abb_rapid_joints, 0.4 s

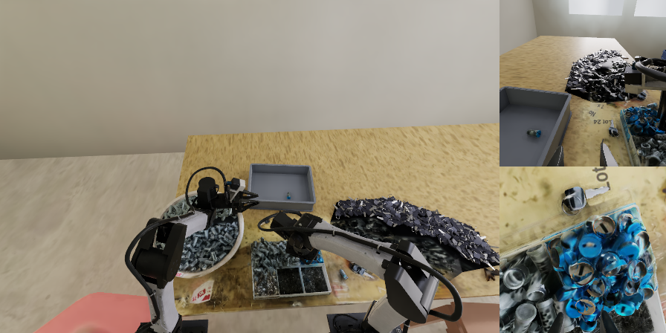R joints 45 97 69 -64 15 65, 235 -132 87, 16 -20 -97, -33 -93 14, 25. L joints -16 115 64 41 71 7, 399 29 192, 5 -100 -6, -100 -5 4, 26. Camera -59 49 896, 66 0 -75, -3 -100 -2
T_ROB_R: MoveAbsJ [45.4,97.1,69.3,-64.0,15.4,64.6], vmax, fine, tool0;
T_ROB_R: g_MoveTo 25.3;
T_ROB_L: MoveAbsJ [-16.2,114.7,64.0,41.0,71.1,6.6], vmax, fine, tool0;
T_ROB_L: g_MoveTo 25.6;

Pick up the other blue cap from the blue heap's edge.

T_ROB_R: MoveAbsJ [44.5,97.8,67.0,-61.1,15.3,63.6], vmax, fine, tool0;
T_ROB_R: g_MoveTo 25.5;
T_ROB_L: g_MoveTo 24.9;
